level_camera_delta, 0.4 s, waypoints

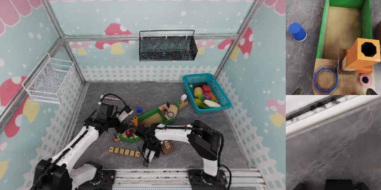R 44 867 233, -7 97 -25, -93 3 36, 57. L -93 729 383, 59 70 39, 56 -1 -83, 67. Camera 886, 0 78 63, 100 0 0

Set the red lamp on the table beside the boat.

R501477513504502501501 L502494487494494501501
